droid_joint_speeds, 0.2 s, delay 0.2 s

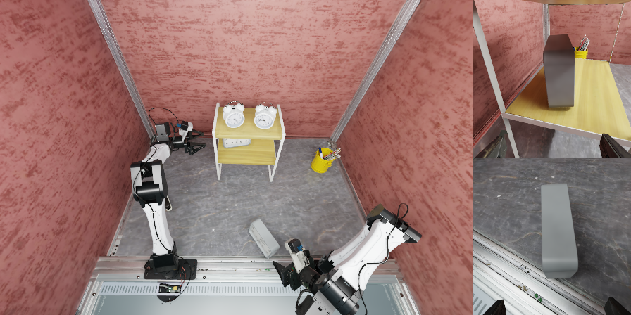R joints 131 62 41 -74 50 104, 16 -121 134, 62 45 -63, 51 -85 -11, 76. L joints 10 125 98 -5 84 33, 518 217 218, 24 -97 -6, -97 -24 0, 75. Camera -138 66 881, 64 -2 -77, 0 -100 2

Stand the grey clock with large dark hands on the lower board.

[-0.01, -0.02, -0.01, 0.01, 0.00, 0.01, 0.16, 0.00, 0.00, -0.01, 0.00, 0.00, 0.02, 0.16]
